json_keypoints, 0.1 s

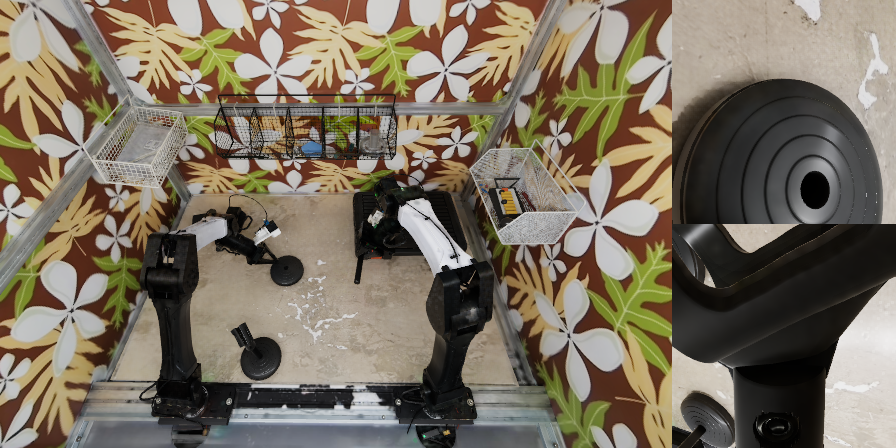R 339 -130 188, -6 47 -88, -19 -87 -45, 15. L 404 152 44, -8 -74 -67, -77 -38 51, 0. Camera -101 -70 889, 62 2 -79, 1 -100 -2
{"right": {"points": [346.1, -186.0, 293.3, 342.7, -114.2, 195.7, 336.1, -145.1, 179.6]}, "left": {"points": [413.8, 241.1, 124.1, 396.0, 148.6, 49.1, 411.5, 156.2, 38.8]}}

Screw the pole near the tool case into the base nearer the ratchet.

{"right": {"points": [357.5, -174.9, 286.8, 347.2, -94.8, 197.5, 348.0, -110.7, 185.4]}, "left": {"points": [411.4, 237.2, 105.9, 388.2, 144.9, 32.2, 403.0, 152.3, 21.0]}}
